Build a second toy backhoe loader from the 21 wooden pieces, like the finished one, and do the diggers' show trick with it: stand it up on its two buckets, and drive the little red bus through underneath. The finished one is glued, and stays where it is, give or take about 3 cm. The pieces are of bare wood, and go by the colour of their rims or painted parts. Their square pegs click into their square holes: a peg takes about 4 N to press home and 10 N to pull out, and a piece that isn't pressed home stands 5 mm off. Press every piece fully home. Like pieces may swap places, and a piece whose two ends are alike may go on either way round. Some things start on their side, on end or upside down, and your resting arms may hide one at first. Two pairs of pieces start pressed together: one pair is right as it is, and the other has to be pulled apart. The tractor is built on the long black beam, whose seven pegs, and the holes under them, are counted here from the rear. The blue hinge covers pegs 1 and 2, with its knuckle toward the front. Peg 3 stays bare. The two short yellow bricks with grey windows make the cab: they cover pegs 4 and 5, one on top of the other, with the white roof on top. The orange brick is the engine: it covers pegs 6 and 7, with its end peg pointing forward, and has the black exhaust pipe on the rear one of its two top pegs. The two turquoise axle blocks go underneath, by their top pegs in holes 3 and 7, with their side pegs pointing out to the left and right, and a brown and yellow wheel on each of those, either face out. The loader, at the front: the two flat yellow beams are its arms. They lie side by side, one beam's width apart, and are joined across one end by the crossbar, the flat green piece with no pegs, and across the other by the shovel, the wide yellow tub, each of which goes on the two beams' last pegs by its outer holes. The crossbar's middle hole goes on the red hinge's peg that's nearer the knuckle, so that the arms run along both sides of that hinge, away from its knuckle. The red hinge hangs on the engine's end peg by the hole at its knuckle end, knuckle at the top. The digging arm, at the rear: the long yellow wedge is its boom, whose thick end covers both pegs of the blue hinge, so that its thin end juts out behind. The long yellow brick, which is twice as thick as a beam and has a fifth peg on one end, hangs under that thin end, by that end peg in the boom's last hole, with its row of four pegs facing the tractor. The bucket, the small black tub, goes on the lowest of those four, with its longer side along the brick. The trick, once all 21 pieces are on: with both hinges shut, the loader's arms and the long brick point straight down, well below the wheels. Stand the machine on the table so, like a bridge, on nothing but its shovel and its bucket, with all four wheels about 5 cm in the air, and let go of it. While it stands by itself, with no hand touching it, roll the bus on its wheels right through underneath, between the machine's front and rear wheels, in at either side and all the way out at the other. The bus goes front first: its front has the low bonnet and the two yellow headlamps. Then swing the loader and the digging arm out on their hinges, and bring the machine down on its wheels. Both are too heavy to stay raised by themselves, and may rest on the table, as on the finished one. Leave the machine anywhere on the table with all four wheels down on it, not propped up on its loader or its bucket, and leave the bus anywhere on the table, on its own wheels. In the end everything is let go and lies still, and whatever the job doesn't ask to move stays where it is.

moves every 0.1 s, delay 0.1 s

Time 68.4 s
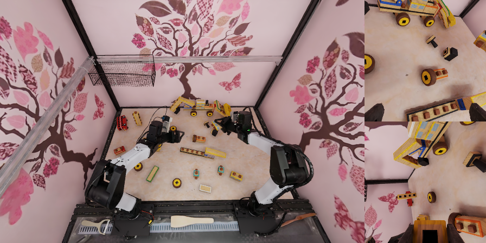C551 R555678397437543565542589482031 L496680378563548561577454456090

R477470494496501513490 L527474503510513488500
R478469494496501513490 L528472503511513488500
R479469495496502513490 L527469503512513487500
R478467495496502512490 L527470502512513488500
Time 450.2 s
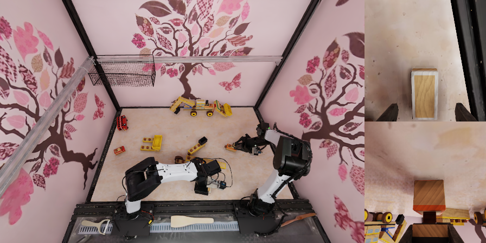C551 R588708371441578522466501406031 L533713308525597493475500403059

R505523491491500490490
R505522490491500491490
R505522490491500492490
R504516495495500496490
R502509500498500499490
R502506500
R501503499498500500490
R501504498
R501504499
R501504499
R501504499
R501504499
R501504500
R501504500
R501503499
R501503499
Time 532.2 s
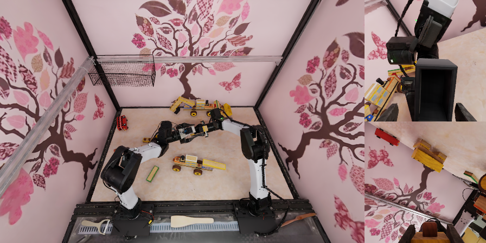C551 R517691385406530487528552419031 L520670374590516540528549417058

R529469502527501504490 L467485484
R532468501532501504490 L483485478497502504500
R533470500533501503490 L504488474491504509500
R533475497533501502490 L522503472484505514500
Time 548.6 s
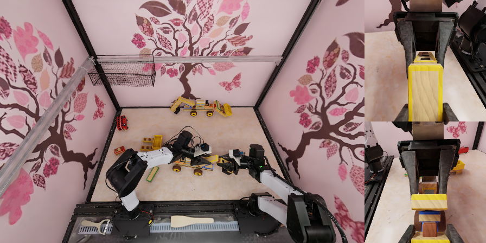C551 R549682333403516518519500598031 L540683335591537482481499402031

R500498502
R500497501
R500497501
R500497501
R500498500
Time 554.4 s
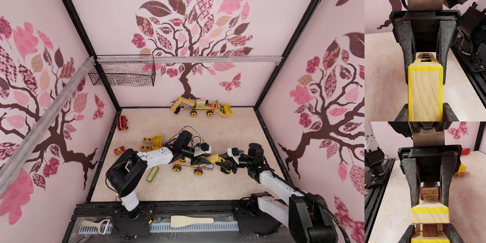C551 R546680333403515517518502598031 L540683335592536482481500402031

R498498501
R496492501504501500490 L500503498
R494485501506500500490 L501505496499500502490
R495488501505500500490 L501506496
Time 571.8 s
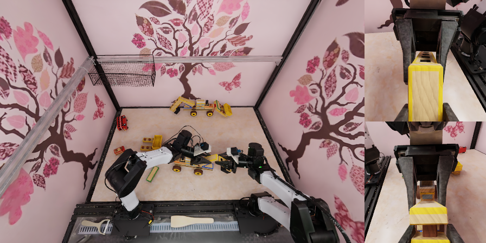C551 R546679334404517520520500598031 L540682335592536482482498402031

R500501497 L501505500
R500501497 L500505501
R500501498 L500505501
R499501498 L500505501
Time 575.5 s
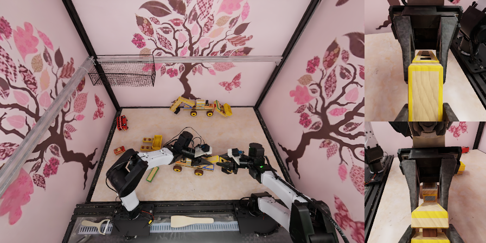C551 R547679332403517518518500598031 L541683334592536482481500402031

hold
hold
R496492502503499500490 L500501499
R493484503505499500490 L502502496500501501490
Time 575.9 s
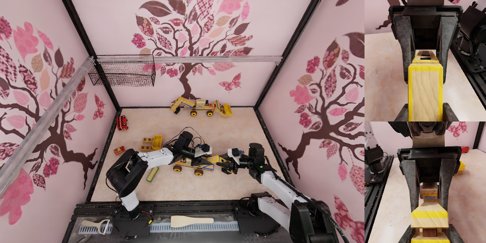C551 R547679332403517518519501598031 L541683334592536482481500402031

R493488502504499500490 L502503496
R494493501502499500490 L502505496499501501490
R495491501504497501490 L502507494499501502490
R494488500506496502490 L503509493499501503490
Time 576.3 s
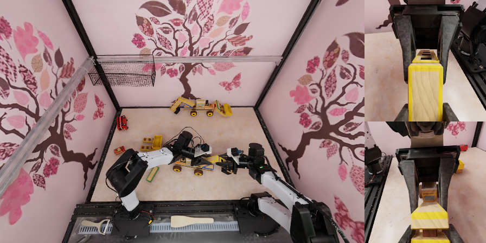C551 R546679333404519520520502598031 L540683335592536482481499402031

R494486500507496503490 L503512492498501504490
R493484499508495503490 L502515492497500505490
R494484499508495503490 L502514493498500504490
R494484499508494503490 L502514493498500504490
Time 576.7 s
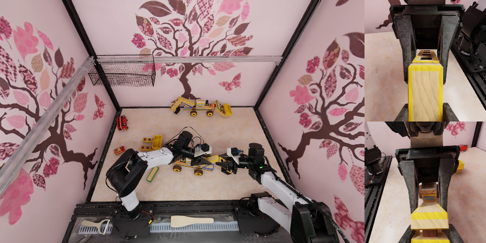C551 R546679333404518520521502598031 L540683335591536482481499402031

R494484499509494503490 L502514493498500504490
R494484499509495503490 L502514493498500504490
R494484499509495503490 L502514493498500504490
R494484499509494503490 L502514493498500504490
R494484499509495503490 L502514493498501504490
R494485499508495502490 L502514492498501504490
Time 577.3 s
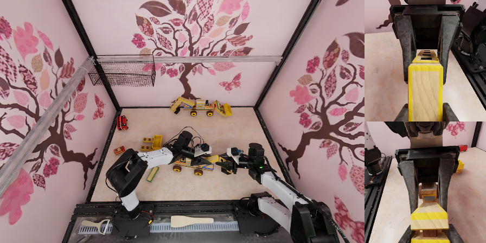C551 R546679333404518520521502598031 L540683335592536482481499402031

R495485498508495502490 L502514492498501504490
R496486498508495502490 L503514492498501504490
R497489499506496501490 L503509495499500502490
R498491500505497501490 L502505497500500501490
R498493500504498501490 L502502498501500500490
R499495501503499500490 L502500499
R499496501 L502498500502500499490
R501498501502499500490 L502499500
R503501500 L501500501
R505502500501500499490 L501501501
R505502500
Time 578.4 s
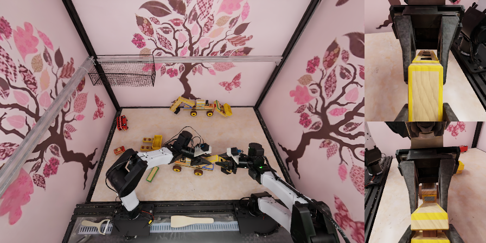C551 R546679333404518519520501598031 L540683335592536482481499402031

R504502499 L502501499
R504502499 L502501499
R503502499 L502500499
R503502499
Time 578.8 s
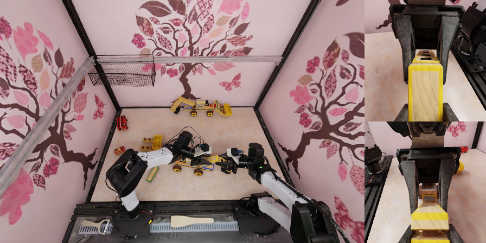C551 R546679333403518519519500598031 L540683335591536482481499402031

R503502500
R502501500
hold
hold
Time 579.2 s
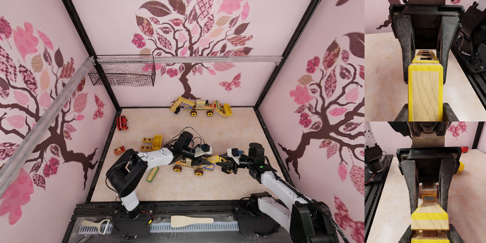C551 R547679333403518519519499598031 L541683334592536482481500402031

hold
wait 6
R497492502502500500490 L501501498499501500490
R493483503505499501490 L503502497
R493483504505499500490 L502503496499501501490
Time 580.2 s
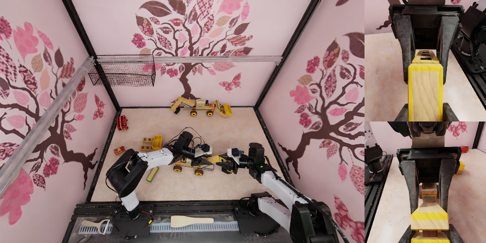C551 R547679333403518519519500598031 L541683334592536482481500402031

R493483504506499500490 L502506495
R493482503508498500490 L502509495498501503490
R493480502509497500490 L502513494498500505490
R493478501511496499490 L502516493497500506490
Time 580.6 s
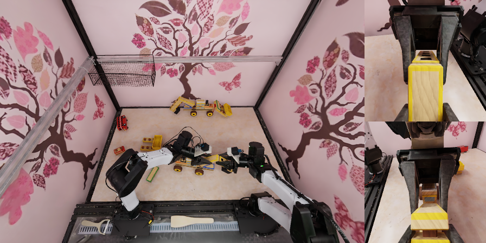C551 R546678333404519519519501598031 L540682335592534482481500402031

R492476501513496499490 L502520491496500507490
R492483499511496499490 L502520491496501507490
R493489497509496500490 L501520491496501507490
R493489497509496501490 L501520490496501507490
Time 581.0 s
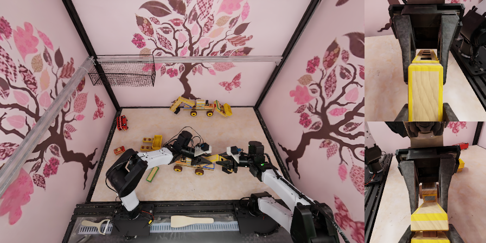C551 R546678333404521519520502598031 L540682335592534482481500402031

R493489497509496501490 L502519491496501507490
R493489497509496501490 L502519491496500507490
R493489497509496501490 L501520491496500507490
R493489497509496501490 L502520491496500507490
R493489497509496501490 L502519491496501507490
R494487498510495503490 L502519491496501507490
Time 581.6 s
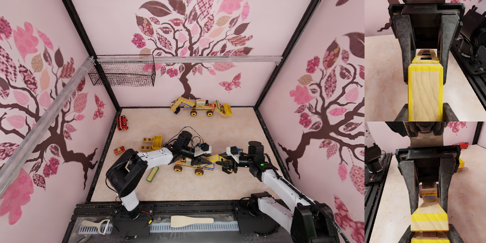C551 R546678333404522519520502598031 L540682335592534482481500402031

R494485498510495506490 L502519491496501507490
R495485498510495507490 L502519491496501507490
R495485498510494509490 L502519491496501507490
R495485497510494509490 L502519491496501507490
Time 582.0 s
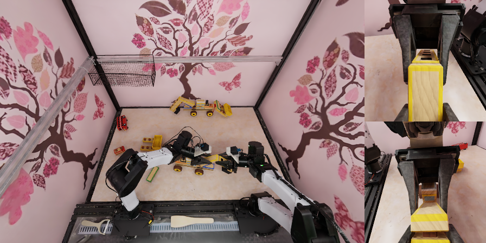C551 R546678333404520520520502598031 L540682335592534482481500402031

R496485497510494510490 L502519490496501507490
R496486497509494508490 L503519490496501507490
R497487496509494507490 L503519490496501507490
R497487496508495505490 L503519490496501507490
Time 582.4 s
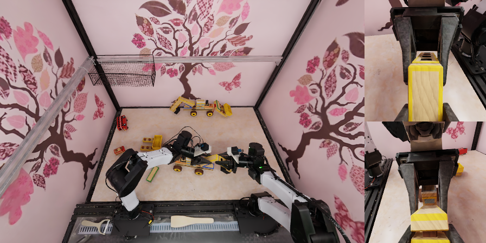C551 R546678334403515519520503598031 L540682335592534483481500402031

R497487496509495504490 L503519490496501507490
R498490497507496501490 L503513493498501505490
R498493497506497499490 L503508495499500503490
R498495498505498498490 L502505497500500502490
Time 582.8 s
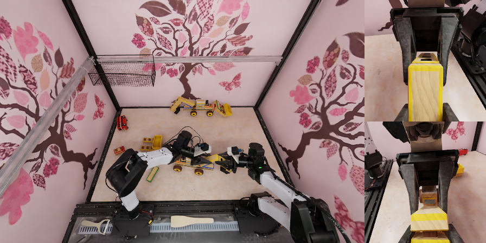C551 R546678334403515519520503598031 L540683335592534482481500402031

R499496498504499497490 L502502498
R499497499504499497490 L502500499500500501490
R500499499503500498490 L502501500
R502502499503500498490 L502502500
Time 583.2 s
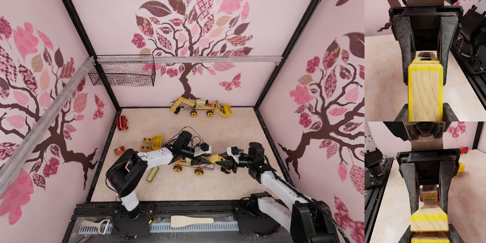C551 R546678333403517519519502598031 L540682335592534482481500402031

R504504499 L502503499
R505506499501500499490 L502503499
R504506499 L502503500
R503505499 L502503499
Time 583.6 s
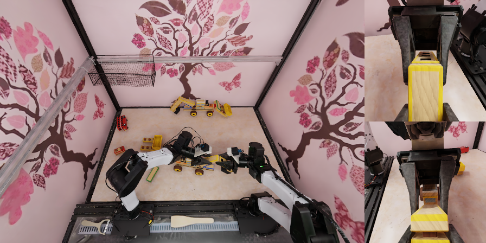C551 R546678333403518518519501598031 L541683335592535482481501402031

R502505500 L501502499
R502505500 L501502499
R502504500
R502504500
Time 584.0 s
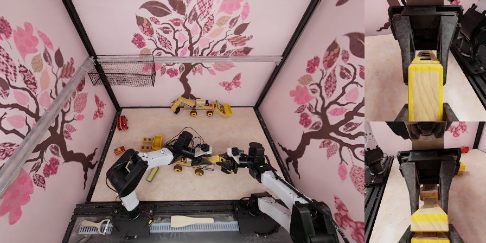C551 R546678333403518518519501598031 L541683334592535482481501402031

R501504500
R501503500
R501503500
R501502500
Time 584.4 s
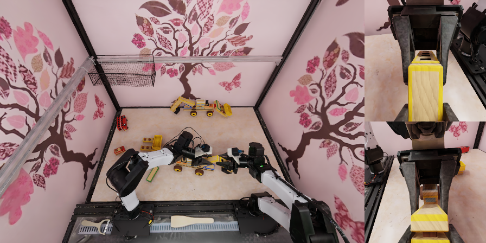C551 R547679333403518518518501598031 L541683334592535482481501402031

R500502500
hold
hold
hold
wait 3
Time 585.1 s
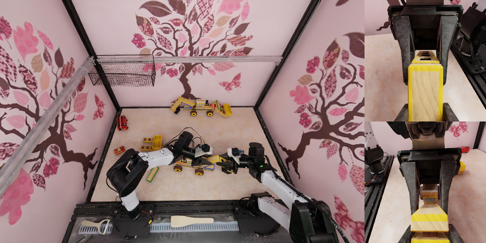C551 R547679333403518518518501598031 L541683334592535482481500402031

hold
hold
R497492501503500499490 L500501498499500501490
R493482502506500500490 L501502497
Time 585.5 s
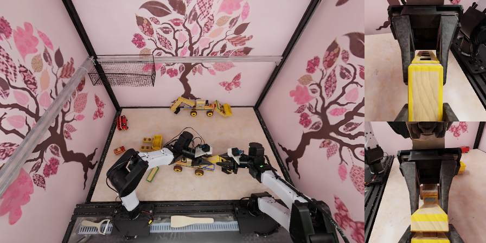C551 R547679332403518518518501598031 L541683334592535482481500402031

R493487501504500500490 L501504496499501502490
R494492501502500500490 L501506496
R494487500506499502490 L501510496498499504490
R494481499509498503490 L501513494498499505490
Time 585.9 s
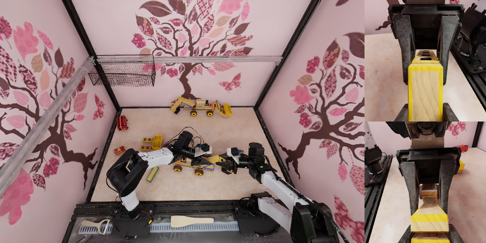C551 R546679333404519519520502598031 L541683334592535481480499402031

R493477498511497503490 L501517493497499506490
R492472498513496504490 L502520491496499507490
R493476499511496504490 L502520492497499507490
R493480499510496503490 L502519492497499506490
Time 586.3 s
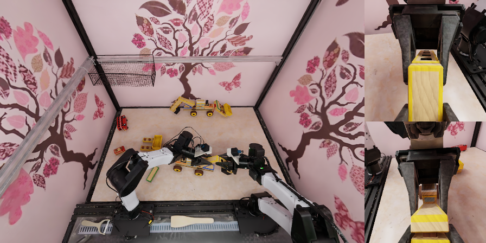C551 R546679332404519521522502598031 L541683334592535481480499402031

R493480499510495503490 L502519492497499506490
R493479499510495503490 L502519492497499506490
R493479499510495503490 L502519492497500506490
R493479499510495503490 L502519492497499506490
R493479499510495503490 L502519492497499506490
R493479499510495503490 L502519492497499506490
R493474502513494503490 L502519491497500506490
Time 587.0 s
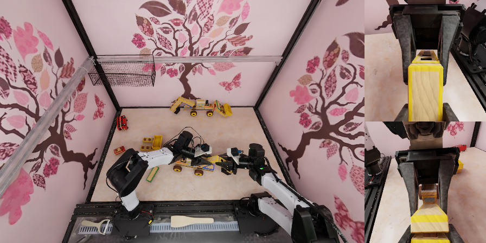C551 R546679332404519521522503598031 L541683334592535481480499402031

R494469503515492503490 L502519491497500506490
R494469503515491503490 L502519491497500506490
R494469503515490503490 L502519492497499506490
R494469501516489504490 L502519491497500506490
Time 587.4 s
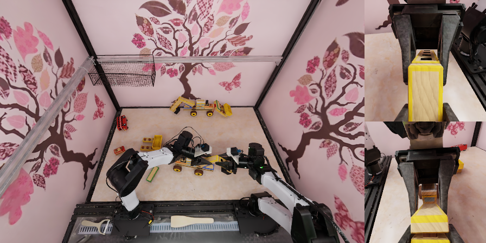C551 R546679333404519520520503598031 L540683335592535481481499402031

R494470500516488504490 L502519490497500506490
R495475497514489505490 L503520490497500506490
R495480495511491504490 L503520490497500506490
R495480495510492505490 L503519489497500506490
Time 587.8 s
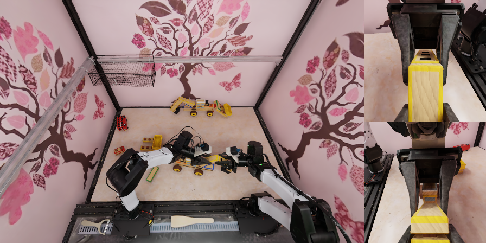C551 R546679333404520517518501598031 L540683335592535482481499402031

R496480495510492505490 L503519489497500506490
R497484496508495504490 L503513492499500504490
R498488497506497503490 L503507495500500502490
R498490497505498502490 L503504497501500501490
R499493498504499502490 L503501498
R499494498503500501490 L502499499501500500490
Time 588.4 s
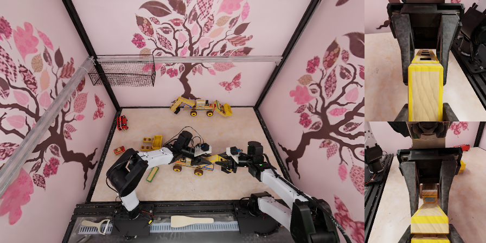C551 R546679333404520518518501598031 L540683335592535482481499402031

R500495499502501501490 L502497500502499500490
R502498499 L502498501
R503501499501501500490 L502499501
R505503499 L501500501
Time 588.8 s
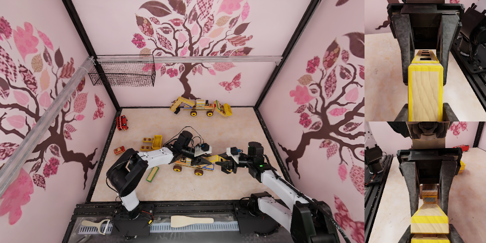C551 R546678333404519518519501598031 L540683335592535481480499402031

R505503498
R504503498
R504503499
R503503499
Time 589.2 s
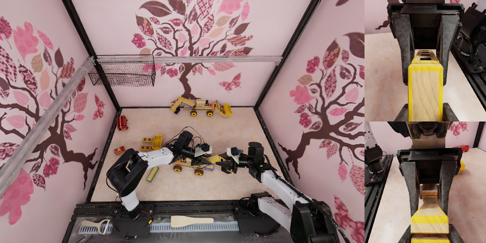C551 R546679333404519518519501598031 L541683335592536481480499402031

R503503499
R503503499
R503502499
R502502499
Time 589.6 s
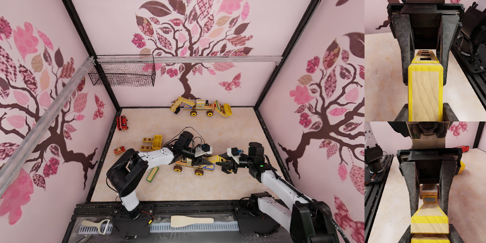C551 R547679333403519518518500598031 L541683334591536482481500402031

R501502500
hold
hold
R496491502502500500490 L499501500499500500490
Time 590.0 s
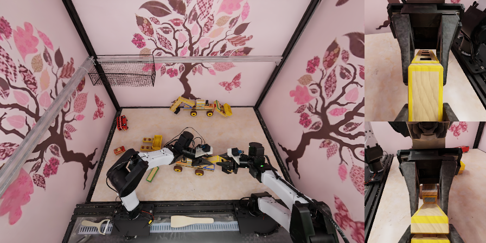C551 R547679333403519518518499598031 L541683334592536482481500402031

R493481503505499500490 L499503499
R492481504505498500490 L500505497498501501490
R492481505505498500490 L500508495498501502490
R492478505506496500490 L501512494497501504490
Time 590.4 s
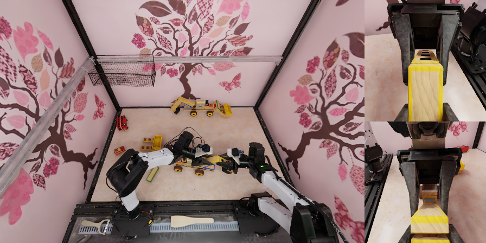C551 R547678332404519519519499598031 L541683334592535482480501402031

R491475504507495500490 L501516493496500505490
R490471503509493500490 L500519492495500507490
R489468501510491500490 L501522489495501508490
R489474499508492501490 L500524489494501508490
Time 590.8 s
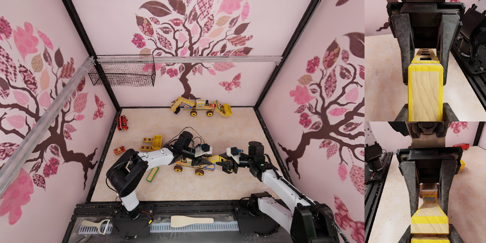C551 R546678333404523518518500598031 L541683334592535482481500402031

R490481497506492502490 L500526489494501509490
R490481497507493503490 L500526489494501509490
R490481497507493504490 L500526489494501509490
R490480497507493504490 L500526489494501508490
